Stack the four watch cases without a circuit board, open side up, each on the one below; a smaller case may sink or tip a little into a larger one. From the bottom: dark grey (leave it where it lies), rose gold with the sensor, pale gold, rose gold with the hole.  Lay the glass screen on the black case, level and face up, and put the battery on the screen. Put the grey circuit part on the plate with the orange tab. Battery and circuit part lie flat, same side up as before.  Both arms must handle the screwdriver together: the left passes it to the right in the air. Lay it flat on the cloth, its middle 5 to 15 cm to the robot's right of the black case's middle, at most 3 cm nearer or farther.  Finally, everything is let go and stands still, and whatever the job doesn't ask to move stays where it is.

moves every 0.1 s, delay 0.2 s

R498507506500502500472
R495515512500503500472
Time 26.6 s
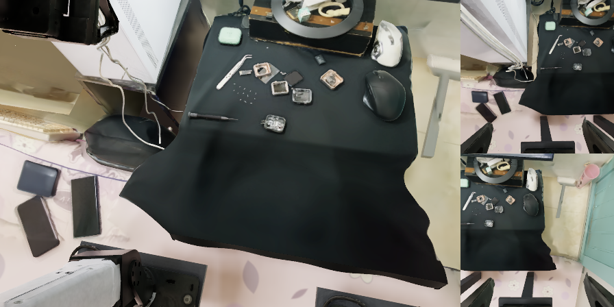C569 R572568294510588546598499481092 L453568316508589545598501480092

R493525518499506501487
R492529521499509501500
R493529520499510501500
R493531520498511501500
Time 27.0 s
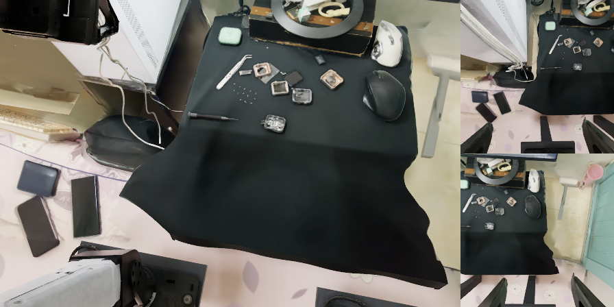C569 R569574300510588546598500480064 L453568316508589545598501480092

R494533521498512501500
R493534523499512501500
R494534523498513501500
R493534522498513500500
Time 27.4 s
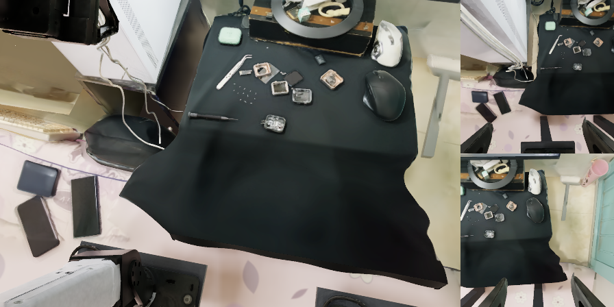C569 R565585309512588545596501472064 L453568316508589545598501480092

R494534523499513500500
R494535523499513500500
R494534523499513500500
R494535522498512500500
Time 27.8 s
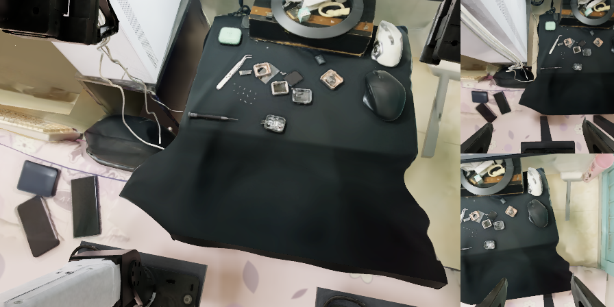C569 R562596317516589543593501464064 L453568316508589545598501480092

R494534522499512500500
R494535523499512500500
R493535523499512500500
R493535523499512500500
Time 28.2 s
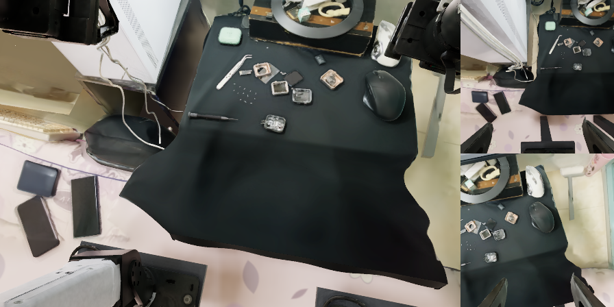C569 R558607326519590540589501455064 L453568316508589545598501480092

R493533524500512499500
R493531526500512499500
R493528529501512499500
R494524533503512499500
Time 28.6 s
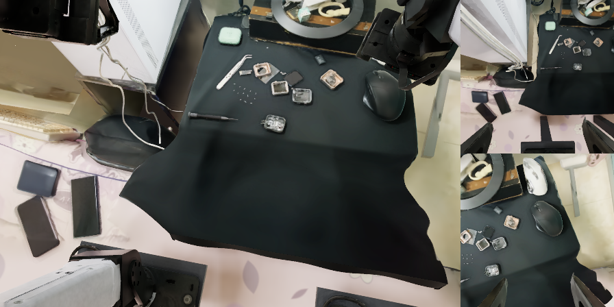C569 R554622333522591534585499447064 L453568316508589545598501480092

R493521534505511499500
R493522534505511499500
R492523534504511499500
R492524534503511499500
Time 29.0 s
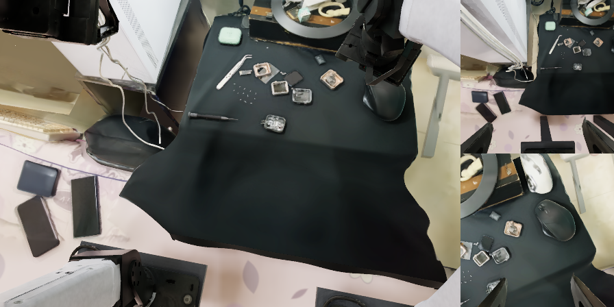C569 R551633341525592531580499440064 L453568316508589545598501480092

R493525534504511499500
R493526533504511499500
R493527532504511499500
R495527528504511499500
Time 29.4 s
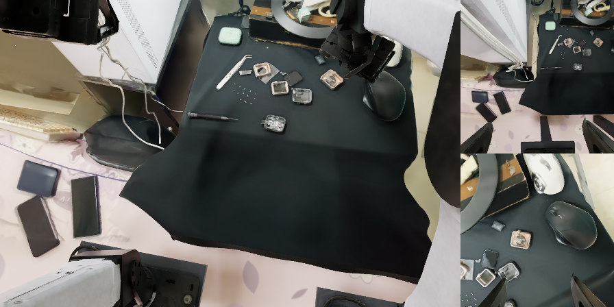C569 R548644350527592528574499433064 L453568316508589545598501480092

R497525522503510499500
R499521518503509499500
R500516516504507499500
R500512514504506499500
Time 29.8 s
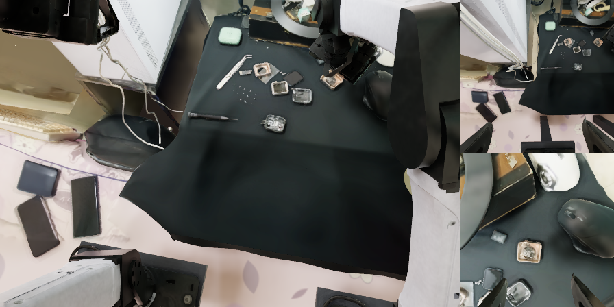C569 R546655355529592525569498427064 L453568316508589545598501480092

R499509513504505499500
R500507513504505498500
R500506512503504498500
R500506512503503498500
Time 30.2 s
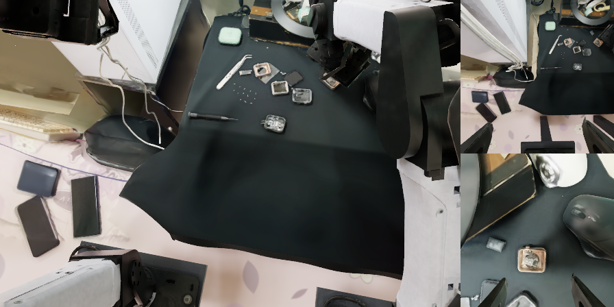C569 R546660357530592524565499424064 L453568316508589545598501480092

R500506511503503498500
R500506510503503498500
R500504510503503499500
R500501509503502499500
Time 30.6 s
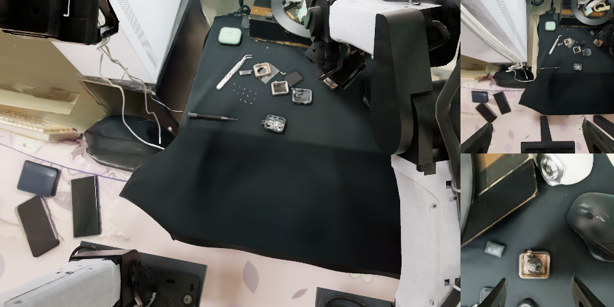C569 R545663358530592524564499423064 L453568316508589545598501480092

R501498509503502498500
R501498509503502498500
R501498509503502498500
R501499507503501498500
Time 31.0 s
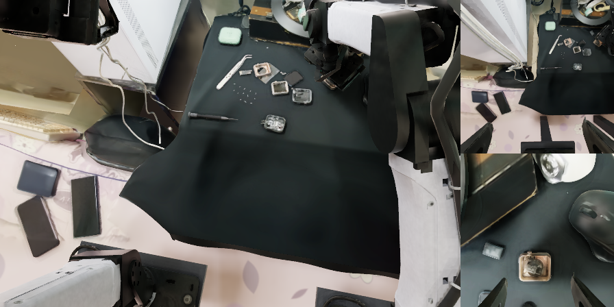C569 R545663358530592524563499422064 L453568316508589545598501480092

R501499505
R500499503
hold
hold
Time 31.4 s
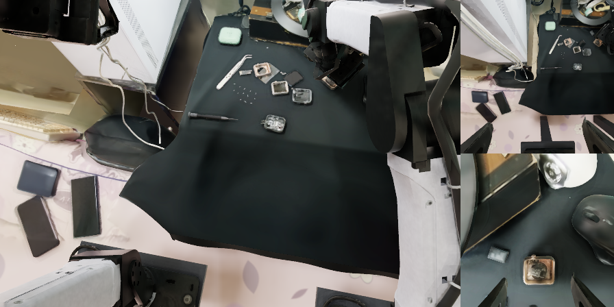C569 R546663359532591525562500422064 L453568316508589545598501480092

hold
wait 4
R500506500
R499512500500499501500
R499515498
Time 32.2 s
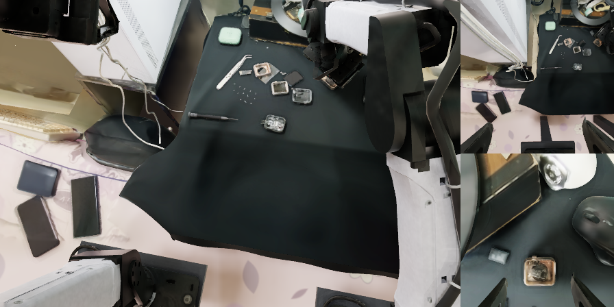C569 R545663360532591527562501422064 L453569316508589545598501480092

R499516496498498500500
R499512494498498500500
R500512494497498500500
R500512493497498500500
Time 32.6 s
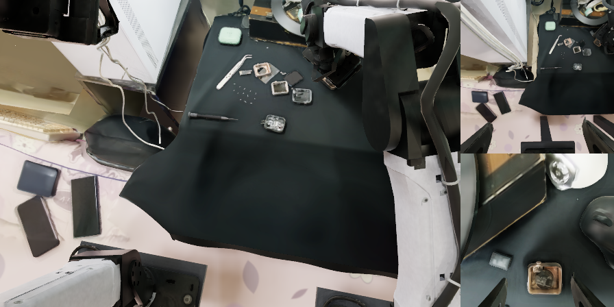C569 R545666362532590528562502422064 L453569316508589545598501480092

R500514492497498500500
R500514492497498500500
R500514491496498500500
R500514489496498500500
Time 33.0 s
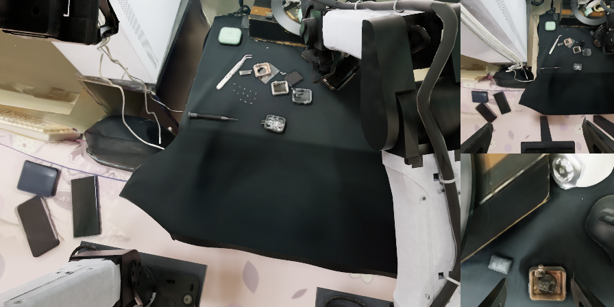C569 R545668363532590530562504422064 L453569316508589545598501480092

R500512490496498500500
R500509490496498500500
R500509489496498500500
R500508489496498500500
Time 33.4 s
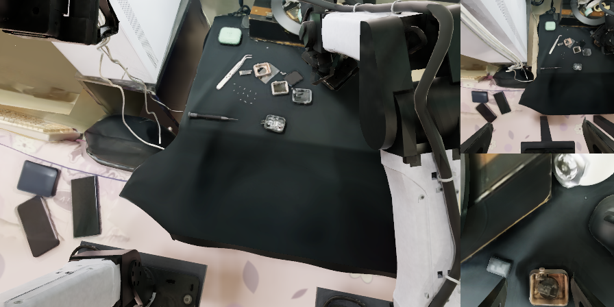C569 R545669363532590530562504422064 L453569316508589545598501480092

R500509489496498500500
R500507491496498500500
R499504495
R499502497
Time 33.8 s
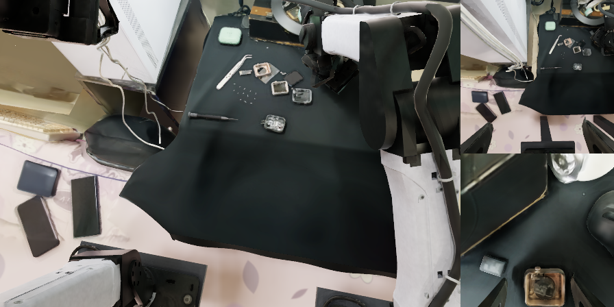C569 R545671361532590528563501422064 L453569316508589545598501480092

R499502497
R500502497
R500502497
R500501498
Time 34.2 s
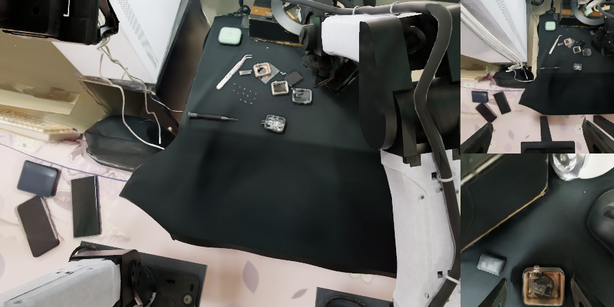C569 R545671360532591528564501423064 L453569316508589545598501480092

hold
hold
hold
hold
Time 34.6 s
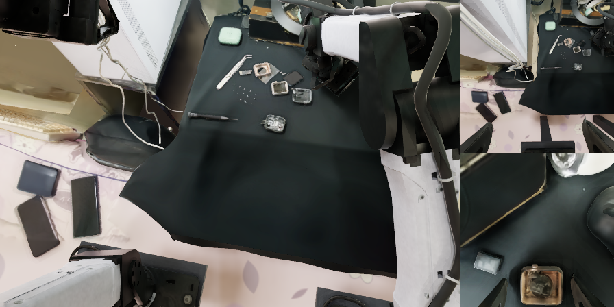C569 R545671360531591527564500423064 L453569316508589545598501480092

R500501500500501500495
R500502500500501500495
R500501500500500500492
R500500501501500500492
R500499502501500500492
R500499501501501500492
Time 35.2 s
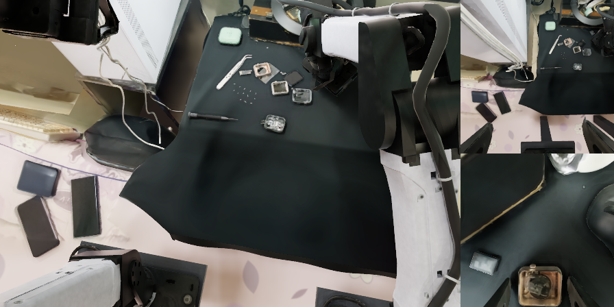C569 R545672359532591526564500423053 L453569316508589545598501480092

R500499501501501500492
R500499501501500500492
R501499501500500500492
R501499501500500500495
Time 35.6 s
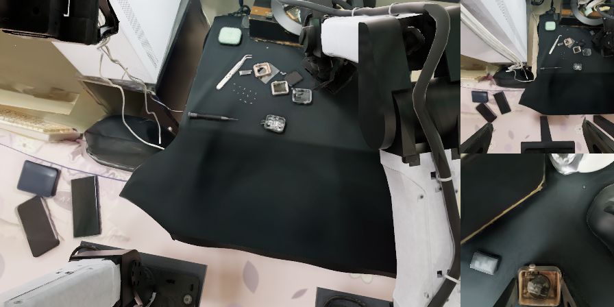C569 R545672359532591526564500423043 L453569316508589545598501480092

R500499501501500500495
R499478508505500501506
R499457515508500501500
R499442514509500501500
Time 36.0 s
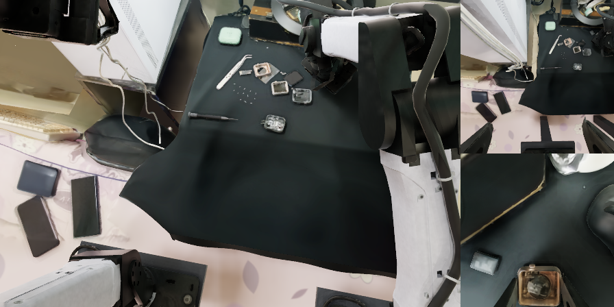C569 R545672360532591526564500423043 L453569316508589545598501480092

R499428514509500501500
R489432504507499501500
R479444493504498500500
R477462489502498500500
